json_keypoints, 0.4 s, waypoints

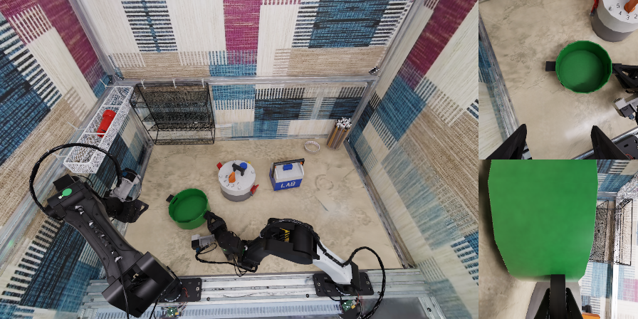R 255 183 60, 84 53 -10, 7 8 99, 12. L 216 398 260, 52 -24 -82, -42 -91 0, 67. Camera -113 60 882, 63 -1 -78, -3 -100 -1
{"right": {"points": [153.2, 120.0, 72.1, 253.4, 181.8, 44.0, 255.6, 184.5, 76.1]}, "left": {"points": [153.9, 426.4, 359.0, 197.8, 358.5, 260.3, 233.9, 437.2, 260.2]}}

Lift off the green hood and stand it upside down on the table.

{"right": {"points": [149.7, 126.7, 63.7, 249.3, 191.9, 45.8, 250.4, 192.7, 65.8]}, "left": {"points": [154.0, 426.3, 359.1, 197.5, 358.0, 260.3, 234.1, 437.7, 260.2]}}
